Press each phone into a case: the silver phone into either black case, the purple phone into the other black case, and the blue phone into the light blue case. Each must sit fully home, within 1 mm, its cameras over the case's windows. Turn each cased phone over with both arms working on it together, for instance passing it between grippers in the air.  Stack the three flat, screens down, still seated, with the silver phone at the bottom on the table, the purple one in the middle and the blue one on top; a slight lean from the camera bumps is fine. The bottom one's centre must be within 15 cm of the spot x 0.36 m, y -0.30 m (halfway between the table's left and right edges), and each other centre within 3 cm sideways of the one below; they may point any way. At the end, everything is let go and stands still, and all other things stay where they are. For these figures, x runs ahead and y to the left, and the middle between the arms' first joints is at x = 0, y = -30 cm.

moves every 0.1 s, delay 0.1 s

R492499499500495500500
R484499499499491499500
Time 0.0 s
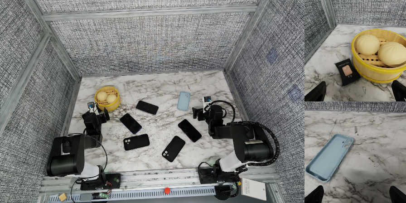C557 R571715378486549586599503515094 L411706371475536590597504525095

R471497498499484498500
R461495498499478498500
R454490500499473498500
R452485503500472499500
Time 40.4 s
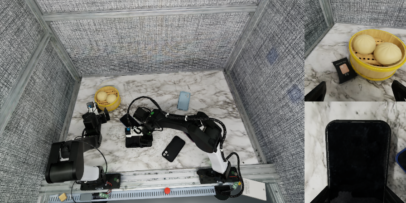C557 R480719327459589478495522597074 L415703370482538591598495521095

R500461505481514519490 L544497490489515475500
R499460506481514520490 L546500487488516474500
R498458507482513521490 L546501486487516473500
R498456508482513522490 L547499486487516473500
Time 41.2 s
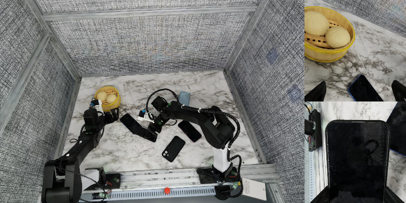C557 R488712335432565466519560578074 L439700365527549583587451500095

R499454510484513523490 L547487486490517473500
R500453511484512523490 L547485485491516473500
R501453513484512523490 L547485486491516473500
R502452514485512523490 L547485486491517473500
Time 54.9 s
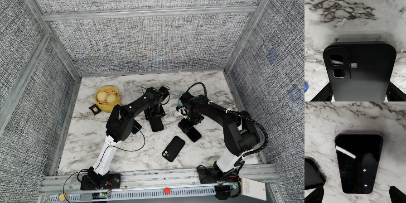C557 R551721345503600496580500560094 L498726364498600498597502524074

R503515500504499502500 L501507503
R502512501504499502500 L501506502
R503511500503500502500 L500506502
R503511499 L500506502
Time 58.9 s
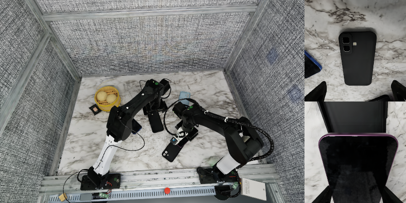C557 R539720332502600498429502571071 L499712365498600499597502524093

R481491484503493502490
R485494487503497502490
R486496488502498502490
R486496489502499502490
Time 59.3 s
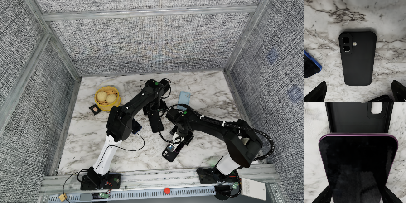C557 R534721327501600499423502564071 L499712365498600499597502524093

R488495492503500502490
R490496492502500502490
R491496493
R491496493
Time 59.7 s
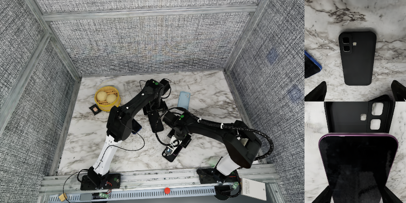C557 R531721325501600500422501563071 L499712365498600499597502524093

R491496493502500501490
R492496494
R495496496
R497496498
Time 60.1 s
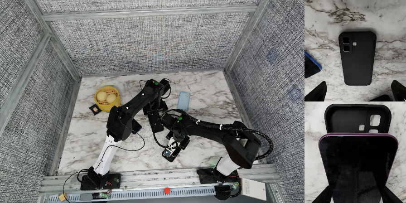C557 R529721323500600500422500562071 L499712365498600499597502524093

R498496499
R499496499
R499496498
R499496498
R499496499
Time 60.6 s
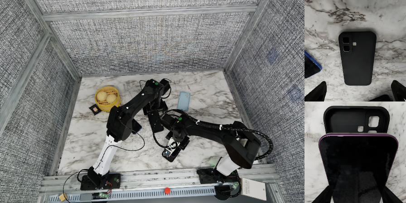C557 R529721323500600500422500562071 L499712365498600499597502524094

R500496500
R500496500
R501496501
R501496501
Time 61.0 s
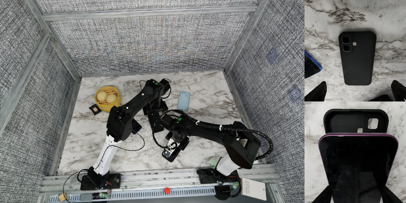C557 R528721322500600501422499563071 L499712365498600499597502524094

R501498501
hold
hold
hold
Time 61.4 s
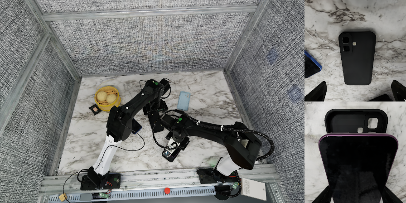C557 R529721322500600501422499563071 L499712365498600499597502524094

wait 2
R497502497
R494504493
R493506491
R493507491
R495509493
R496508495
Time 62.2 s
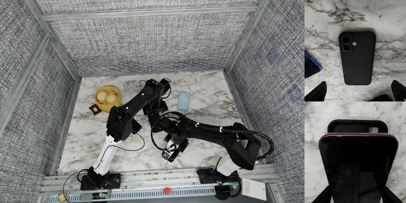C557 R527721320500600501421499562071 L499712365498600499597502524094

R497510497
R498512498
R499514498
R499512498
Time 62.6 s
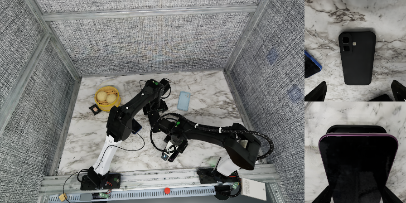C557 R526722319499600502422498562071 L499712365498600499597502524094

R499510499
R499509499
R500509499
R500509498
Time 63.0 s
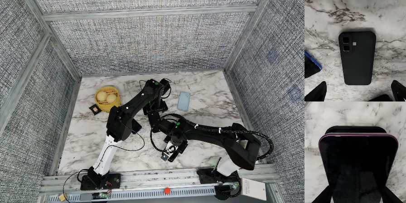C557 R526722319499600502422498563071 L499712365498600499597502524094

R500509498
R501508498
R500505499
hold
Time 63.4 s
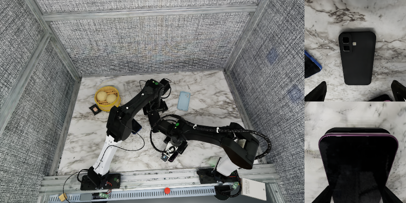C557 R526725318500600501422499563071 L499712365498600499597502524094

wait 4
R500501499
R501503499
R501504499499499499490
R501505499
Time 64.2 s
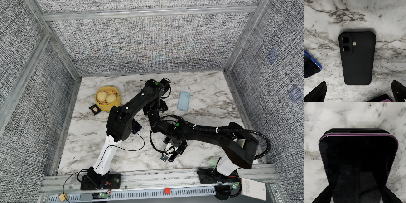C557 R526725319500600501422499563071 L499712365498600499597502524094

R500505500
R500504500499500499490
R500502500
hold
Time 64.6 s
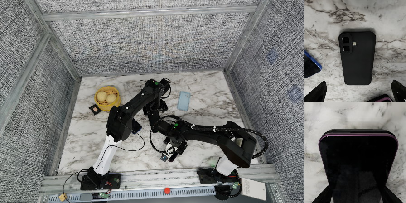C557 R526727318501600500422501563071 L499712365498600499597502524094

hold
hold
R500499500500500500514
R500498500500500500513
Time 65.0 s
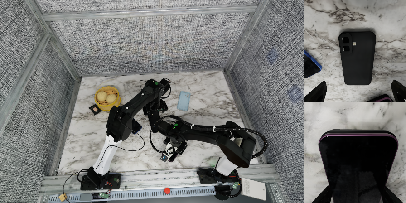C557 R526727318501600500422501563073 L499712365498600499597502524094

R500491500500500500510
R500485500
R499485500
R498487501
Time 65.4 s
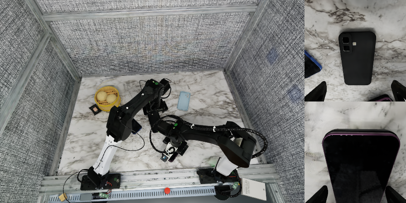C557 R526726318503600500422502563083 L499712365498600499597502524094

R499490501
R499491501
R498491501
R498491502
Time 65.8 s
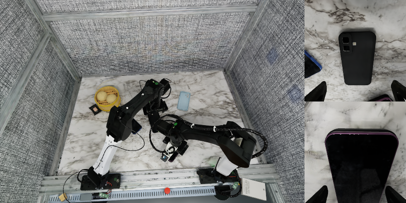C557 R527725318503600499422503563083 L499712365498600499597502524094

R497492502
R498494502
R499498501
hold
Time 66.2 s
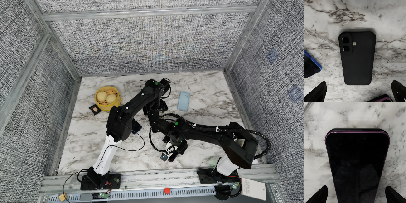C557 R526723318501600500422501563083 L499712365498600499597502524094

hold
hold
R500502500500500500460
R500503500500500500460
R500506500500500500460
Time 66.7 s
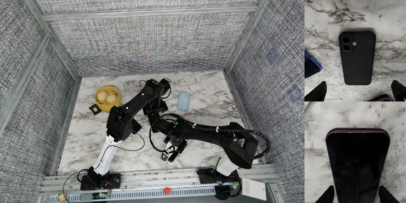C557 R526723318501600500422501563044 L499712365498600499597502524094

R500509500500500500475
R500512500500500500484
R501514500
R503517498
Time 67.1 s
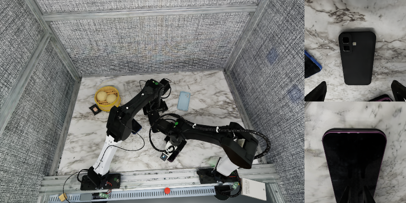C557 R525723319500600502422499563019 L499712365498600499597502524094

R504519498
R505517497
R504515497
R504513497
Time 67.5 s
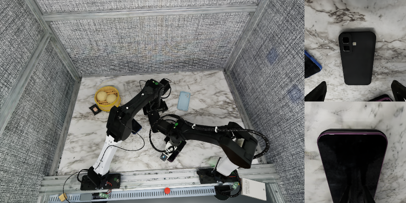C557 R525725319499600502422498563019 L499712365498600499597502524094

R505512497
R505512497498500498500
R506512496498500498500
R505510497
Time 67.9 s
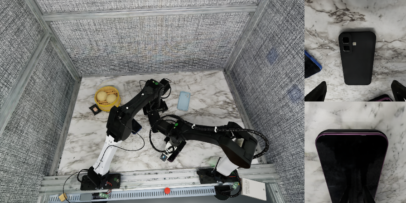C557 R525726319499600502422498563019 L499712365498600499597502524094

R504508497
R504507497
R503505498
R502502498
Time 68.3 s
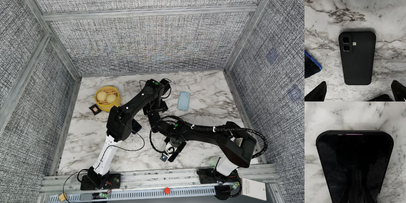C557 R525727319500600501422499563019 L499712365498600499597502524094

R502502498
R502502498
R503502498
R502502498
R502502498
R502502498
R502502498
R502502498
R502502499
R505492501499501499540
R507482504499500499540
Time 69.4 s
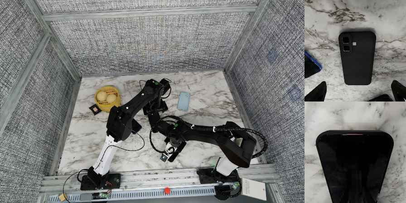C557 R525727319500600501422499563037 L499712365498600499597502524094

R506482503499500499540
R502483504500500500537
R497484505501500502528
R494485507503500503510
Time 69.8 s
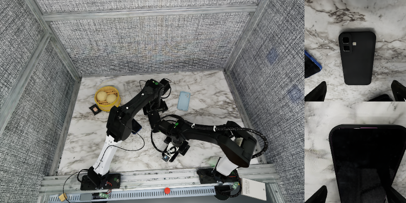C557 R529726317505600497422506563094 L499712365498600499597502524094

R491486509504500505500
R491486509504500505500
R491486509504500505500
R492488507503500504500
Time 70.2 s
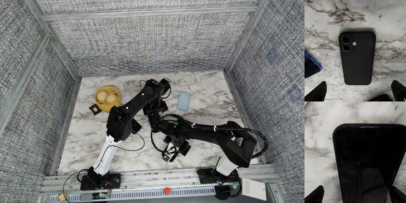C557 R528725319503600499423503563094 L499712365498600499597502524094

R496493503
hold
R503501498
R502501498
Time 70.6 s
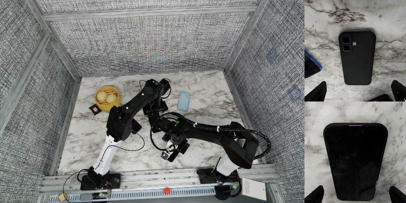C557 R526723320500600500422500563094 L499712365498600499597502524094

R502501498
R502501499
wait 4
R502505501
R503509503
R504512503
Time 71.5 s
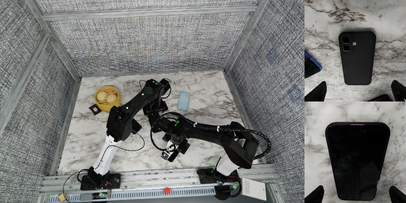C557 R527723320501600500423500563094 L499712365498600499597502524094

R503514503
R503515502
R502516501
R502517500
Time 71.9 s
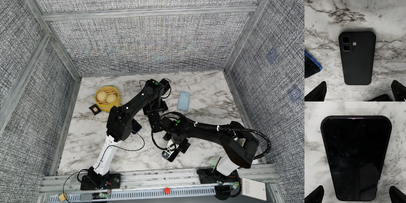C557 R528724321500600501423499563094 L499712365498600499597502524094

R501517499
R501514499
R501512499
R501510499
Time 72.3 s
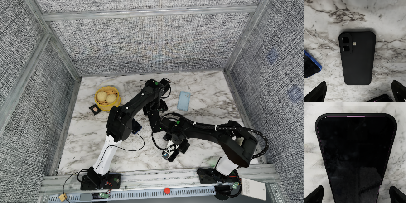C557 R528726322500600501422499563094 L499712365498600499597502524094

R502509499
R502509498
R502509498
R502508498
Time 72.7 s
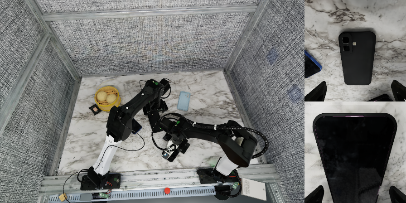C557 R528727322500600501422500563094 L499712365498600499597502524094

R501505499
hold
hold
hold
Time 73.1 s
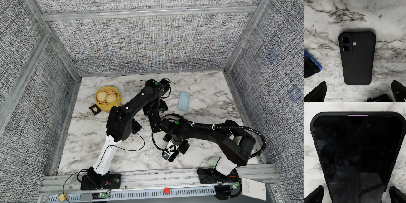C557 R528729321501600500422500563094 L499712365498600499597502524094

hold
hold
R501500499500500500466 L499499498502502496500
R501500499500500500466 L498498497504504492500
R500500499500500500482 L497495496507508486500
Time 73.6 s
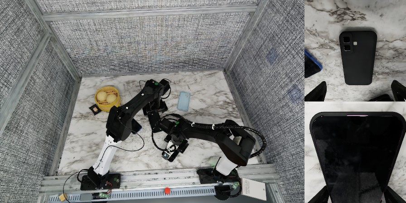C557 R528729321501600500422501563074 L497712363498600499597503524094

R500500500500500500488 L501491501511510479500
R500486500500500500488 L504490505514512475500
R500472500500500500488 L505491509515512473500
R497465504503498507490 L508492511516513472500
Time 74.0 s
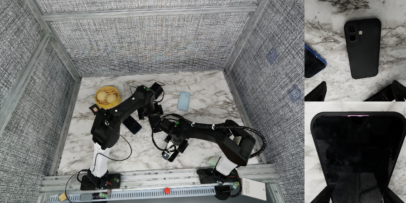C557 R529728321502600499422502563074 L493710358514599506598485515094

R492459509506495516490 L511492511516514472500
R486459515509493523490 L511491510516515471500
R483465516509491526490 L512488510516516471500
R480474517508490526490 L511486508517516471500
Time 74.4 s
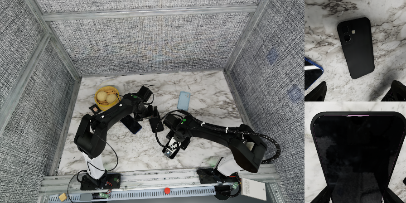C557 R528718324487599505421487560074 L491709357537592514593463503094

R477477519508489527490 L511484508518516471500
R472476523510489529490 L511483506518516471500
R469473525512488531490 L510481506518516471500
R467470527513488532490 L512482508501496472500
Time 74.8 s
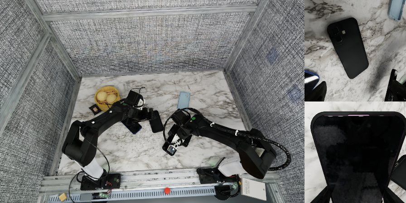C557 R526717328468594506422470554074 L490708356557580519582444489094

R466468528514488533490 L513484508482476474500
R465467529515488534490 L514486509465461476500
R464465529515488534490 L511489507455452477500
R464464529516487535490 L506489503467469475500
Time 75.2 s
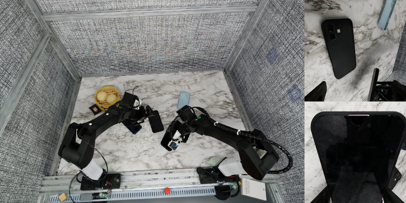C557 R521714335446583509428448546074 L492706356566572521567431528094

R464463530516487535490 L503488501484486474500
R466465529515487534490 L500486498499501472500
R466464528515487534490 L501482499508508471500
R467461528516487535490 L504477499514513470500
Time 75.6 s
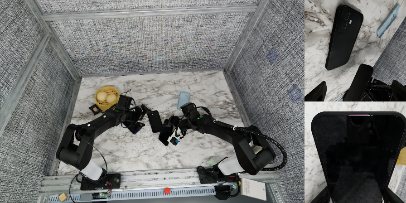C557 R515712342426567509441429538074 L489707355576561520547426548094

R468459527517487536490 L504474498517515470500
R469457527518487536490 L503473497519516470500
R470455527518487536490 L502475495520517470500
R476456519516489528490 L503481496517514477500
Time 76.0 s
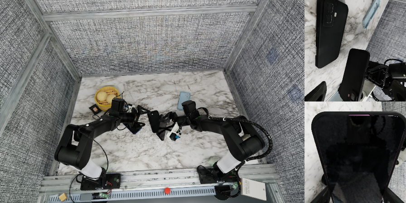C557 R508710349411545507459414529074 L489702354590539519530412535094

R480455517515489527490 L502484495515514479500
R482454515515490525490 L501483494515513481500
R483459516514490525490 L498485494514512481500
R487462512513492519490 L498489494511510486500
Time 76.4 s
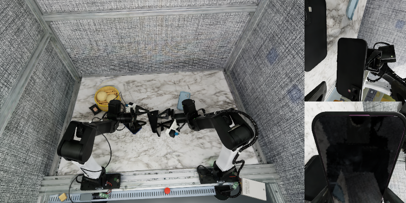C557 R504708353404528504474406524074 L489700353596522514518405525094

R488459512514493518490 L498489494511509487500
R489457512515493517490 L498489493511509488500
R489460514514493517490 L496493493510508488500
R490465513513494516490 L496494492509508489500
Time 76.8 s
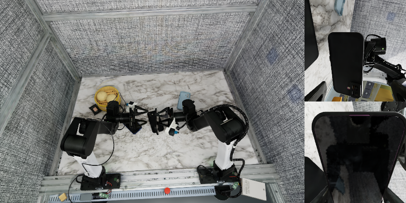C557 R502705355401517501484403520074 L489698353599512511510402519094

R490464513513494516490 L495493492510508489500
R491464511513495515490 L495491492510507490500
R493465509513496512490 L495493492509506493500
R496467506512497509490 L496494492508505495500
